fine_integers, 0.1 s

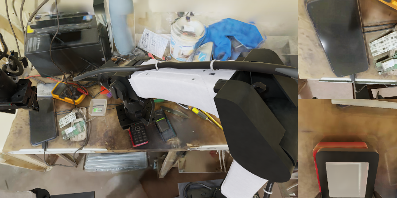R 234 -3 31, 0 -1 -100, 23 -97 1, 47. L 262 297 121, -1 -1 -100, 0 -100 1, 56. Camera 6 0 578, 50 -8 -86, -9 -100 4
23388,-256,3143,31083,3567,22,4690,26204,29689,12083,31314,22,-147,5575

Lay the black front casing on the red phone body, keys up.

23372,-230,3140,31098,3557,10,4552,26194,29689,12083,31313,22,-150,5616
